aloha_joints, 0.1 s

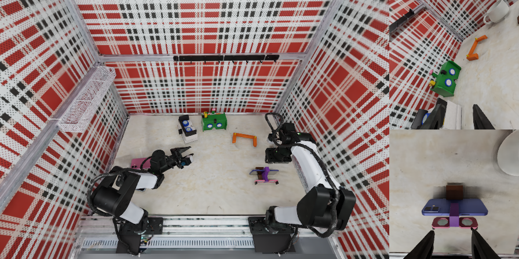R joints -8 79 69 -70 -1 -8, 262 -335 162, 16 -1 -99, 1 -100 1, 42. L joints -22 88 22 61 32 52, 319 77 165, 58 -81 -9, -58 -33 -74, 40. Camera -122 51 885, 63 0 -77, 0 -100 0
[-0.387, 1.541, 0.378, 1.059, 0.561, 0.910, 0.42, -0.136, 1.370, 1.207, -1.229, -0.021, -0.141, 0.43]

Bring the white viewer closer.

[-0.169, 1.811, 0.581, 1.053, 0.918, 0.700, 0.41, -0.140, 1.365, 1.233, -1.256, -0.026, -0.144, 0.43]
